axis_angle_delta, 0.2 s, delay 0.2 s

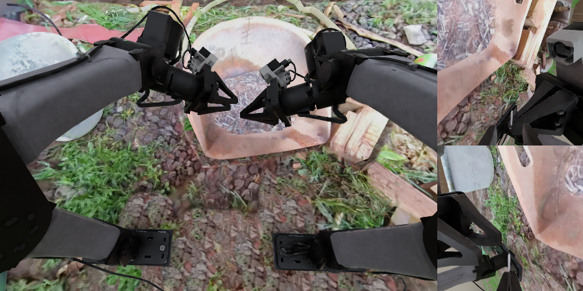R 294 -48 186, 0 86 -51, -1 -51 -86, 1. L 319 -9 195, -1 -86 -52, 4 -52 86, 26. Camera 55 4 598, 36 2 -93, 3 -100 -1

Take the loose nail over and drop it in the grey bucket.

right position: 0.0 0.0 0.0; gripper: 0.0
left position: 0.3 -1.7 -0.6; rotation: -0.34 -0.87 -0.37 0.6; gripper: 2.6
